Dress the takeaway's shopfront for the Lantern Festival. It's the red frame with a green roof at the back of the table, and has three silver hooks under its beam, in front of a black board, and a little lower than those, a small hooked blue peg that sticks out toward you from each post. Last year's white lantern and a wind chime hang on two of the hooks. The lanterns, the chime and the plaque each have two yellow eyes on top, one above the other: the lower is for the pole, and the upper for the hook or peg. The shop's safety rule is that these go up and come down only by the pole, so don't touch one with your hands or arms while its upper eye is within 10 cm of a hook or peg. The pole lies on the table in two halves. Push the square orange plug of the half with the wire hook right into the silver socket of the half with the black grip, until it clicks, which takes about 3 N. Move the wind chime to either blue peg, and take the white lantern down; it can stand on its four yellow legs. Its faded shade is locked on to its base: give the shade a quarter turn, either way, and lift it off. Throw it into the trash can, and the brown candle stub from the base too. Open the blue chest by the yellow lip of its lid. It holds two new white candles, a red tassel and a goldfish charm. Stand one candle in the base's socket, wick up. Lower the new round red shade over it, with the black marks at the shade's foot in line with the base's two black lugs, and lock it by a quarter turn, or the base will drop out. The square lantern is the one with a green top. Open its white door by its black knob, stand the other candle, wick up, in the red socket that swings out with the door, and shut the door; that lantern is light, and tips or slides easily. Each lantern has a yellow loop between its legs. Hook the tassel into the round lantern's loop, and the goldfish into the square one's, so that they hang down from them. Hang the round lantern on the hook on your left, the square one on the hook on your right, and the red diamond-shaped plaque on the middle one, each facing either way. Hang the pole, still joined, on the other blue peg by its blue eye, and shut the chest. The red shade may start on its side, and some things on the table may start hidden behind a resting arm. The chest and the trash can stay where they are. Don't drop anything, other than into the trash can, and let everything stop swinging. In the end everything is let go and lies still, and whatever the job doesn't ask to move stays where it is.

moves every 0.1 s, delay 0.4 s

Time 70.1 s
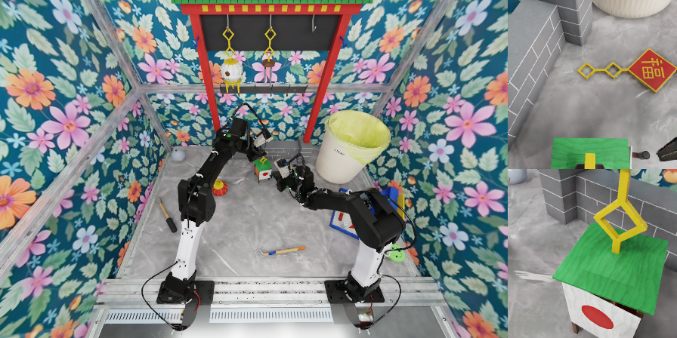C551 R523670382436532570574497568000 L514650394573562529535502406005

R496509506494510498500 L498501497
R500511508495507498500 L498501498
R500512509496504498500 L498502497
R498511510496503499500 L499501497
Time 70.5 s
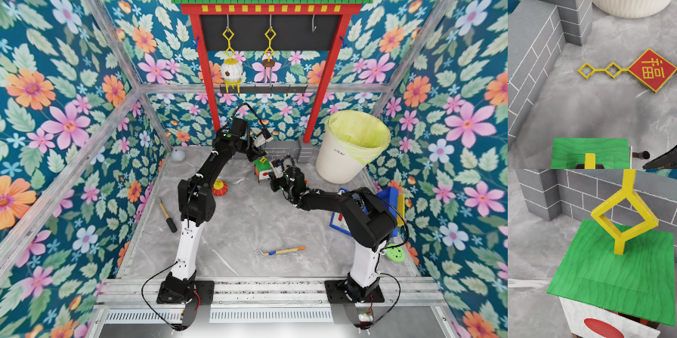C551 R519672383447536577582498558000 L514650394573562529535502406005

R496512511497502499500 L499501497
R495515510496502498500 L498502497
R496516508496502498500 L498501498
R497516507496502498500 L499501497
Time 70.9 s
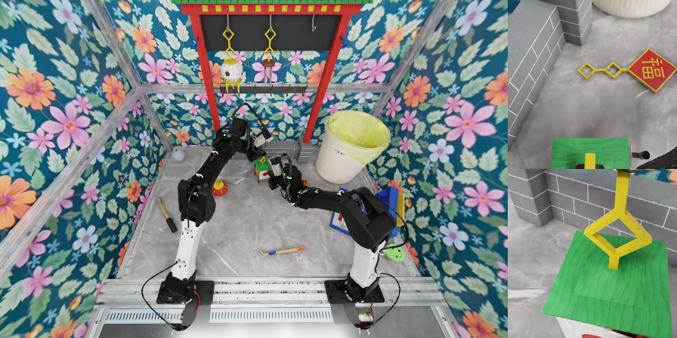C551 R519670385451537579584499554000 L514650394573562529535502406005

R497516506496502499500 L499501497
R497516506496502499500 L499501497
R497516506497502499500 L499501496
R498516506497502499500 L499501496
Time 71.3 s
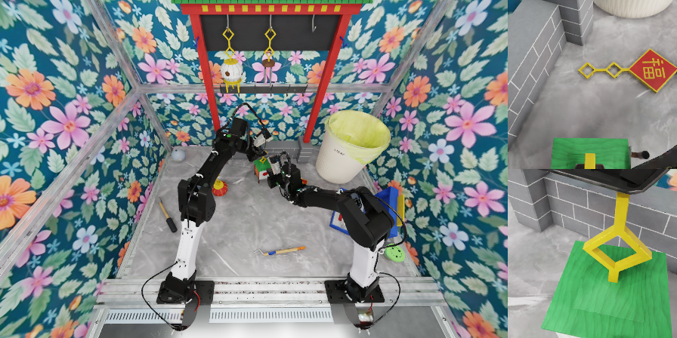C551 R518669386451537579585499553000 L514650394573562529536502407005

R498516505497502499500 L500501495
R499516504496502498500 L502501494
R500516504497502498500 L502501494
R500516503497502498500 L502501494
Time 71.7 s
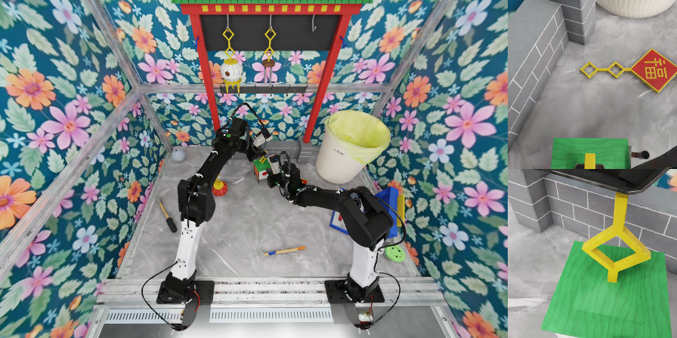C551 R517669387451537579584499553000 L513650395573562530537502407005

R500516503497502498500 L502501494
R500516503497502498500 L502501494
R500516503497502498500 L502501494
R500516503497502498500 L502501494
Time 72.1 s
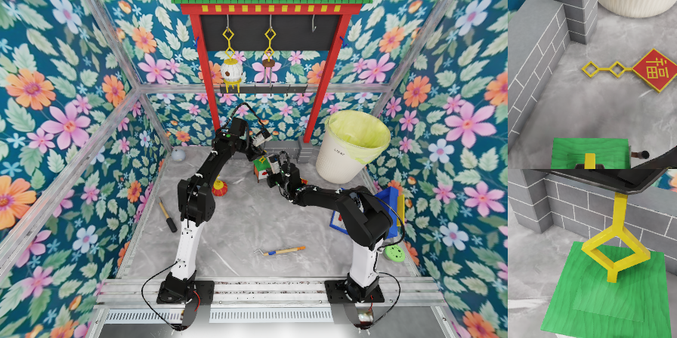C551 R517669387450537579584499554000 L513650395572562530537502407005

R500516503497502499500 L502501494
R500516503497502498500 L502501494
R500515500498504500500 L502501494
R500514496500506501500 L502501494
R501518491500507501500 L502501494
R504522487501508501500 L502501494
R503526489499505500500 L502501494
R500525493499503500500 L502501495
R498520498 L501501495
R500517501498502499500 L501501495
R501514502498502499500 L501501495
